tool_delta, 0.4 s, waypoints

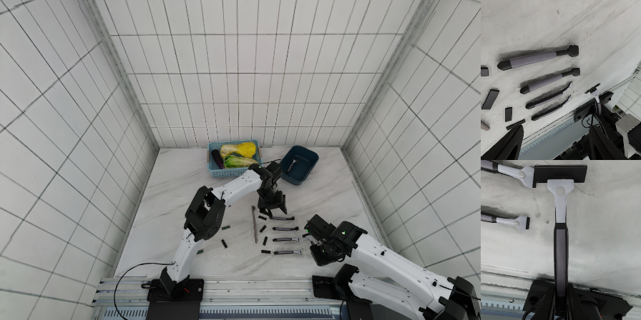R 299 818 214, 5 100 5, 96 -6 26, 12. L 153 785 380, 47 83 -30, 86 -51 -6, 62. Camera 892, -1 76 65, 100 1 0

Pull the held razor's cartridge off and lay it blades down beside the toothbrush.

R522468470465507523488 L499505495498500501501
